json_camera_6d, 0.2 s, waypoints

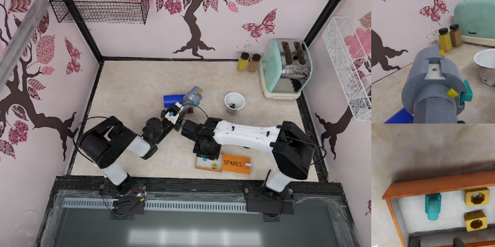R 88 137 839, 4 47 88, 96 24 -17, 27. L -12 -66 852, 62 -69 38, 76 64 -9, 34. Camera 875, -2 -46 -89
{"right": {"position": [0.088, 0.137, 0.839], "rotation": [0.288, -0.848, 0.445, 0.957, 0.237, -0.166], "gripper": 0.027}, "left": {"position": [-0.012, -0.066, 0.852], "rotation": [0.181, -0.350, -0.919, 0.764, 0.639, -0.093], "gripper": 0.034}}

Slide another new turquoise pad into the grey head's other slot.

{"right": {"position": [0.089, 0.142, 0.856], "rotation": [0.306, -0.845, 0.439, 0.952, 0.260, -0.163], "gripper": 0.027}, "left": {"position": [-0.012, -0.066, 0.852], "rotation": [0.179, -0.349, -0.920, 0.763, 0.639, -0.094], "gripper": 0.000}}
